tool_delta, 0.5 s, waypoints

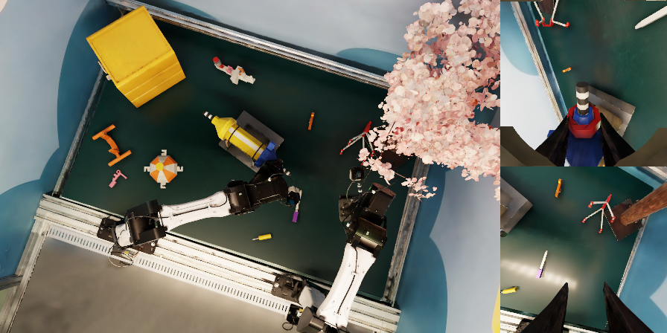R 302 1187 65, 9 91 41, 99 -13 5, 48. L 81 1276 168, 41 70 59, -43 71 -55, 42. Camera 1404, 0 99 13, 100 0 0

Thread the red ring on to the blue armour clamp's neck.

R500500500500500500501 L500499502500501500458
